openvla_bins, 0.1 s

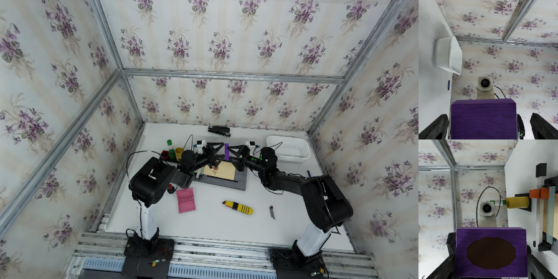R 100 69 863, -85 -32 42, 9 70 71, 70. L 62 54 872, 87 -41 26, -11 -68 -72, 87. Camera 889, 1 -65 -76

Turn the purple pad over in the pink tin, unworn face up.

128 128 128 128 129 128 177 129 127 129 128 128 127 237
